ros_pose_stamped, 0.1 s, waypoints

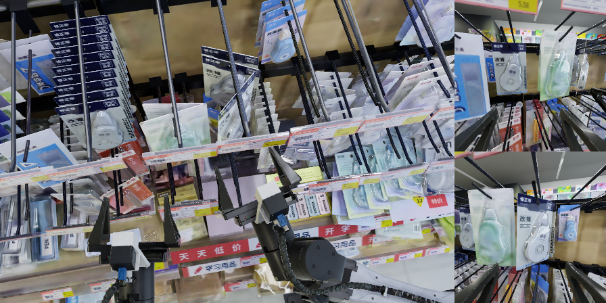R 236 -57 448, 94 20 29, 20 -98 2, 92. L 206 126 436, 96 -17 24, -17 -98 -1, 92. Camera 1 21 1140, 35 -7 -93, -20 -98 0
right_pose: {position: {x: 0.2356, y: -0.0571, z: 0.4479}, orientation: {x: -0.591, y: -0.067, z: -0.800, w: 0.077}}
right_gripper: {position: 0.0922}
left_pose: {position: {x: 0.2059, y: 0.1262, z: 0.4356}, orientation: {x: 0.614, y: -0.058, z: 0.784, w: 0.066}}
left_gripper: {position: 0.0924}

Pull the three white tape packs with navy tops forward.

right_pose: {position: {x: 0.2553, y: -0.0610, z: 0.4527}, orientation: {x: -0.591, y: -0.068, z: -0.800, w: 0.078}}
right_gripper: {position: 0.0932}
left_pose: {position: {x: 0.2058, y: 0.1260, z: 0.4363}, orientation: {x: 0.617, y: -0.058, z: 0.782, w: 0.068}}
left_gripper: {position: 0.0932}
